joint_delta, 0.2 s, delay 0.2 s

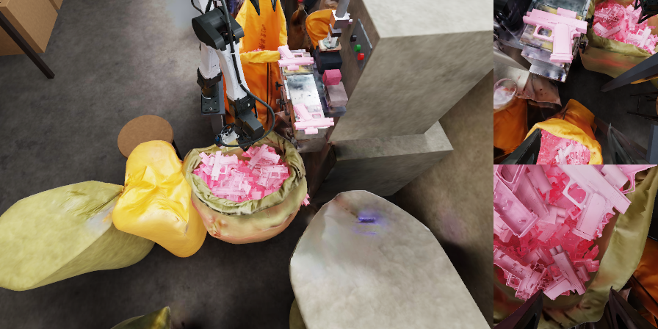R joints -58 105 33 -18 3 99, 114 -366 -138, -3 -3 -100, -39 92 -2, 64. L joints 8 79 67 -72 37 79, 255 103 122, 17 -59 -79, -96 -29 1, 64. Camera 91 -946 811, 3 45 -89, 100 -8 0

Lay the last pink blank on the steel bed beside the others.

R422580445633475564501 L500500500500500500501
